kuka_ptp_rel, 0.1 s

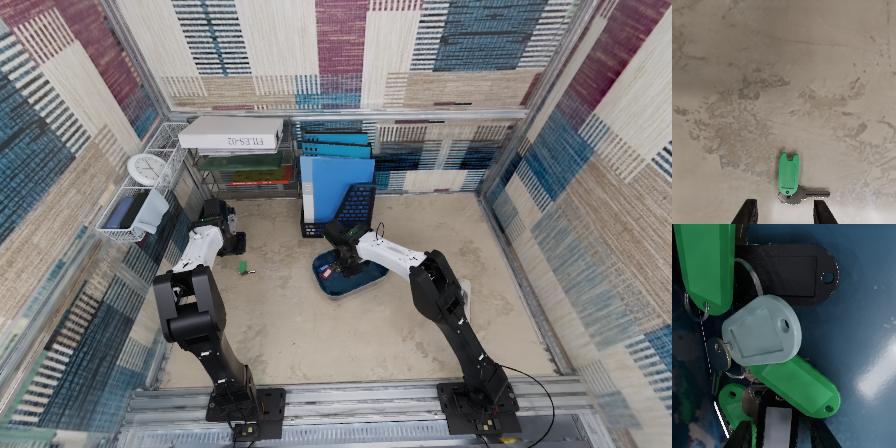R joints 42 138 116 -56 6 106, 395 24 21, 22 5 -98, -88 -42 -22, 36. L joints 12 106 83 -43 1 8, 433 392 107, 39 7 -92, 7 -100 -4, 34. Camera -96 68 892, 62 -1 -78, -3 -100 -1

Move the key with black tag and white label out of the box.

R: PTP_REL {A1 0.01, A2 0.00, A3 -0.16, A4 0.17, A5 0.00, A6 0.01}
R: GRIP(34.9)
L: PTP_REL {A1 -0.03, A2 0.01, A3 -0.06, A4 0.03, A5 -0.01, A6 -0.02}
L: GRIP(35.1)
